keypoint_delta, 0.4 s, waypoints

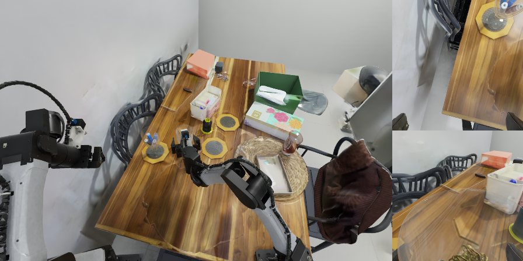R -62 712 553, -24 9 97, 97 0 24, 93. L -355 522 317, -1 90 44, 100 0 3, 93. Camera 825, 0 76 64, 100 0 0

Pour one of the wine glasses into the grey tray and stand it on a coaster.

R504502505499508497498505499
